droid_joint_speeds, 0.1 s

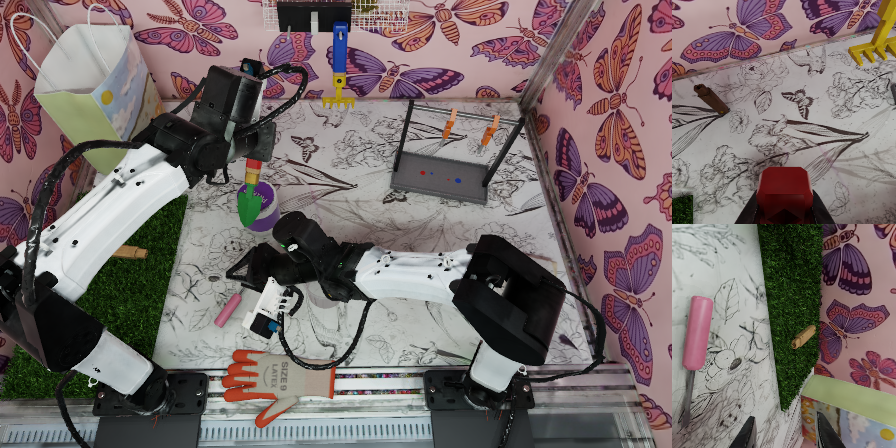R joints 60 101 55 13 -23 -101, 182 139 135, 4 87 -49, 9 48 87, 34. L joints -33 94 91 -42 -16 -10, 406 101 278, 73 -14 -67, -24 -97 -5, 26. Camera -93 -21 849, 47 -2 -88, -2 -100 2

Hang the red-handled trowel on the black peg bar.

[0.00, 0.00, 0.00, 0.00, 0.00, 0.00, 0.63, -0.14, 0.18, 0.17, 0.44, -0.37, -0.02, 1.00]
